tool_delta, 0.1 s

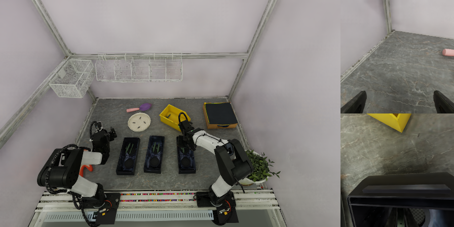R 78 841 425, -17 95 28, 98 19 -5, 10. L -434 781 493, -39 31 87, 92 3 40, 92. Camera 877, -1 78 63, 100 1 0

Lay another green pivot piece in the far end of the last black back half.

R505498505502505500494 L500500500500500500500
